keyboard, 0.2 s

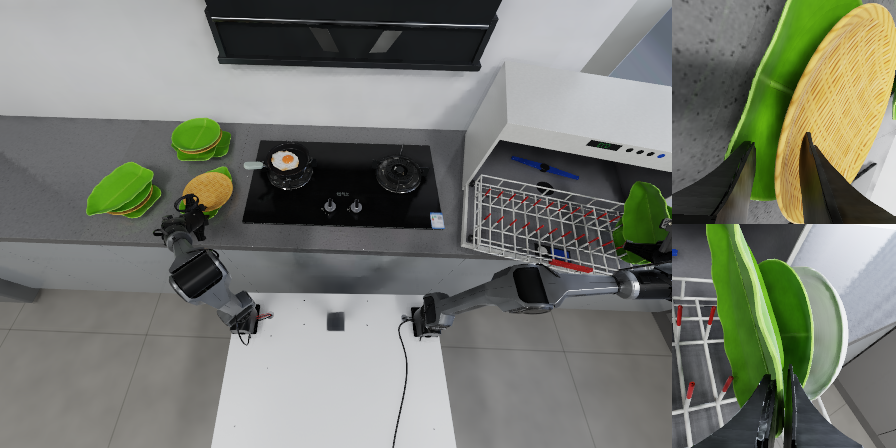R 811 614 282, 68 46 57, 73 -39 -56, 4. L -450 831 503, -7 69 72, -13 -72 68, 27. Camera 865, 1 88 48, 100 -1 0

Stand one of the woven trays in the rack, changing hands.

R> d3 f15 w2 k1 j2 x4 L> a1 f3 w4 x1
